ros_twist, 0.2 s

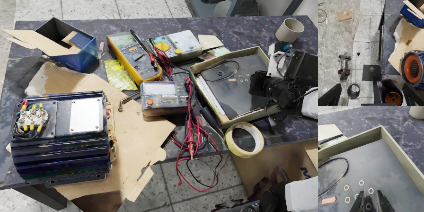R 356 -457 55, 75 -23 -62, -33 -94 -4, 20. L 278 342 303, 47 -1 -89, -1 -100 0, 95. Camera 37 7 555, 47 -24 -85, -26 -96 13

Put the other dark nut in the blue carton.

right_twist: {linear: {x: 0.001, y: 0.002, z: 0.004}, angular: {x: 0.00, y: 0.00, z: 0.00}}
right_gripper: {position: 0.019}
left_twist: {linear: {x: 0.000, y: 0.000, z: 0.000}, angular: {x: 0.00, y: 0.00, z: 0.00}}
left_gripper: {position: 0.095}
